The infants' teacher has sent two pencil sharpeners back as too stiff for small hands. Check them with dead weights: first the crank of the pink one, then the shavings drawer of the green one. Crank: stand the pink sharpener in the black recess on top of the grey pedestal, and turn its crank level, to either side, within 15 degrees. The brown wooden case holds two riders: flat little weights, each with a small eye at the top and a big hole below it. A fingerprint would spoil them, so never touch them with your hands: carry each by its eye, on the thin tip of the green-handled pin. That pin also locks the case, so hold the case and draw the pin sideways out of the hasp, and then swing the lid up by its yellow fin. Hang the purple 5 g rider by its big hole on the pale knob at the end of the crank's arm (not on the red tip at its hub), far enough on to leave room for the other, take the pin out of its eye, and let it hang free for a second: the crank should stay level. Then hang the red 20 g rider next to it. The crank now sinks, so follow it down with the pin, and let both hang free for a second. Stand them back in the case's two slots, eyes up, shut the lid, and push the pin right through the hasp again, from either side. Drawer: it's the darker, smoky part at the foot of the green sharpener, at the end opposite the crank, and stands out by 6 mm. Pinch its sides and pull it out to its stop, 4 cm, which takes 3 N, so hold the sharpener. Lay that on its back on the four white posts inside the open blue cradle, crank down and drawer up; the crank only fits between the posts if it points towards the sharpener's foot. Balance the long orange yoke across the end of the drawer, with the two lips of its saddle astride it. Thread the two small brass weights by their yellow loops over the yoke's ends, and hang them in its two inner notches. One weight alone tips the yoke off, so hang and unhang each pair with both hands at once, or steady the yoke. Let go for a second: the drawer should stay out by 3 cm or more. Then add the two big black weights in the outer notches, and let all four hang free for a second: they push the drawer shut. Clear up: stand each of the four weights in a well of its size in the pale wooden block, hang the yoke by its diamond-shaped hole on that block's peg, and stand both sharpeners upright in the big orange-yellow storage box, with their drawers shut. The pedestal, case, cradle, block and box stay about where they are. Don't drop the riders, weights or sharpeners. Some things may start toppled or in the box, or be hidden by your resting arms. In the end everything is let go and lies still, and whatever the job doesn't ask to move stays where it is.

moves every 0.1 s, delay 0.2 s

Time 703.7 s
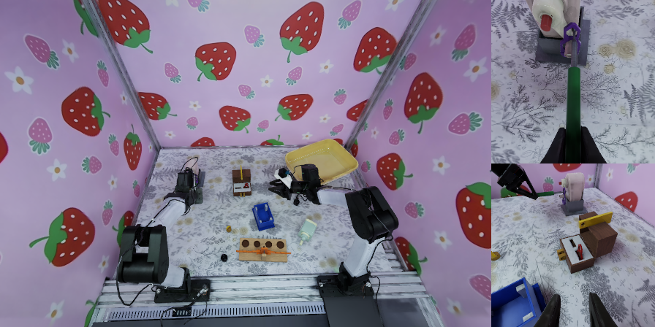C549 R526697387413536533535498594027 L441707377497582557600501503013

L498495500
L497490499501499500490
L495489498501500500490
L495489496500502500490
L494492493498505500490
L495493493498508500490
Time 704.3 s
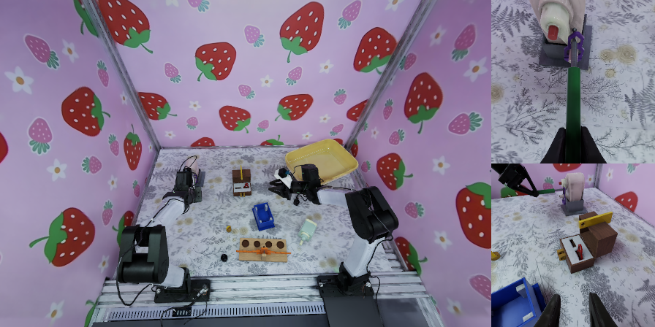C549 R526697387413536533535498594027 L440706378497581558600501504013

L498495493498509500490
L502495494499509500490
L503495494499507500490
L504496494499505499490
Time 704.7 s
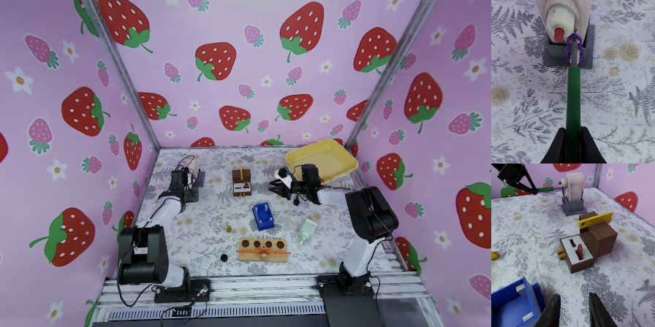C549 R526697387413536533535498594027 L437705378499582557600501500013

L504495494500504499490
L504495495500503499490
L504495495500503499490
L503496496
